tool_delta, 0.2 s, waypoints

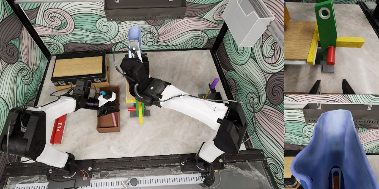R -33 508 497, -7 17 98, 100 -1 8, 50. L -128 737 378, 89 45 6, 8 -2 -100, 31. Camera 853, 0 85 52, 100 1 0

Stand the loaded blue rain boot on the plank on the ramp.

R495499500500499498460 L501500500500499500499
